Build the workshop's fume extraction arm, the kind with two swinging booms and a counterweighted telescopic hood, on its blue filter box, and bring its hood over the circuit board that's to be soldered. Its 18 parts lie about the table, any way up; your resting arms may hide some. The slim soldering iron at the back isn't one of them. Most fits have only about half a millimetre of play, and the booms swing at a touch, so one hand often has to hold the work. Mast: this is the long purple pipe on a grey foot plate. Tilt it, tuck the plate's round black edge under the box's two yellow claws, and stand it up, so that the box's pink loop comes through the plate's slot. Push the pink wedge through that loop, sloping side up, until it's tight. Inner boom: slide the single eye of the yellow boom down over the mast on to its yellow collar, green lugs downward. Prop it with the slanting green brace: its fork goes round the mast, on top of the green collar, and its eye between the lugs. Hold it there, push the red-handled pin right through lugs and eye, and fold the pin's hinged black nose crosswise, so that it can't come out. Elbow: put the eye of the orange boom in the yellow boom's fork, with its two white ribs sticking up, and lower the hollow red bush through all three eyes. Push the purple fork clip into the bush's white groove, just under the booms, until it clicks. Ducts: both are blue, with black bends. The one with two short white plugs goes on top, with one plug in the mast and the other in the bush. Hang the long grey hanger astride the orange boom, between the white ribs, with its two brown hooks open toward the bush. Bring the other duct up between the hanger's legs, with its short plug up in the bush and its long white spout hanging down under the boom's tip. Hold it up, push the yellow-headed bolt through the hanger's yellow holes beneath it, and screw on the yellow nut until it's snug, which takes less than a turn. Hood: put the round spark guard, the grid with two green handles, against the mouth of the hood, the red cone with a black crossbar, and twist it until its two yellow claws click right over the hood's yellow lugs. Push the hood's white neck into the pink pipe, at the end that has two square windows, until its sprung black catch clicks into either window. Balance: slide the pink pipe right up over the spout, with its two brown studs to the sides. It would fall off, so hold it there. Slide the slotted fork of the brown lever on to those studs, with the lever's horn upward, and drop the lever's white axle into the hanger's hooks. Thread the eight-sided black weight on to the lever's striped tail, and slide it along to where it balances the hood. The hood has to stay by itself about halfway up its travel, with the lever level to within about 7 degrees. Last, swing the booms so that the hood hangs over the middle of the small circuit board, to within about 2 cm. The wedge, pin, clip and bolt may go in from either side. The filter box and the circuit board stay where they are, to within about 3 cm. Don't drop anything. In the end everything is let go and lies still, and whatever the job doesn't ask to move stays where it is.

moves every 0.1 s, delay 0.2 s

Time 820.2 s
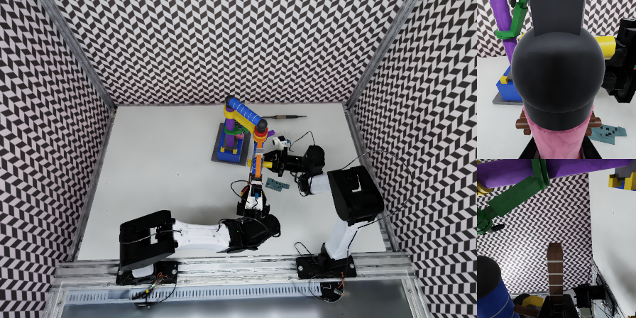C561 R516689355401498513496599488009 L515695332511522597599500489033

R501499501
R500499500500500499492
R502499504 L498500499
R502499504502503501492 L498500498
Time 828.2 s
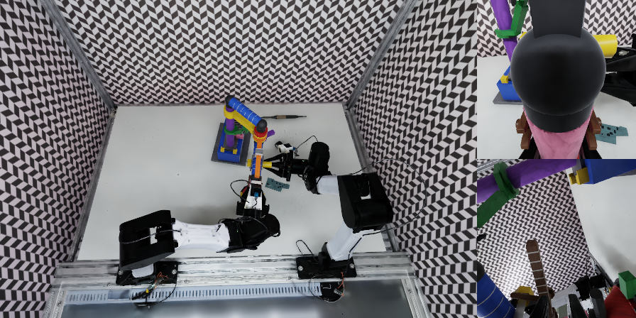C561 R523695354401508513504595468024 L514696332511523597599500489033

R517508520497508482500
R520511523496509479500
R523515524494510476500
R524519527493511475500
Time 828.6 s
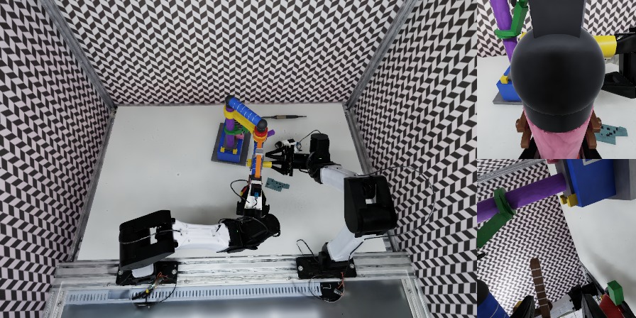C561 R526697360404522518515593466043 L514695332511523597599500489033

R525523529492511474500
R526529531491512474500
R526530532491512474500
R527527532491513474500
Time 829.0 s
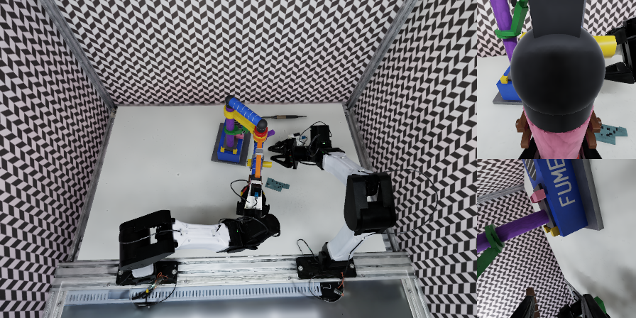C561 R531701368414544525532586461043 L514695332511523597599500489033

R527524532492513473500
R528521530492512473500
R526520527492511473500
R525520524491510473500
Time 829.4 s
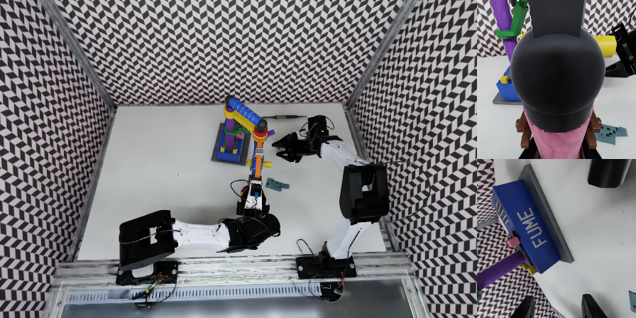C561 R537708377428563530545575451043 L514695332511523597599500489033

R525519520491509475500
R522515515493507480500
R519512512494507484500
R516509511496506487500
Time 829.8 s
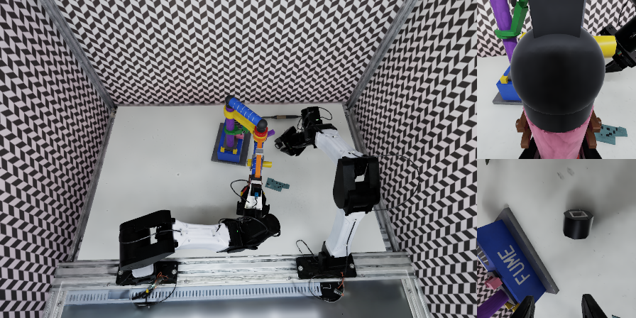C561 R543715386451581531558557442043 L514695332511523597599500489033

R512506513497506489500
R510504512498505491500
R510503512498505492500
R509503512498505493500
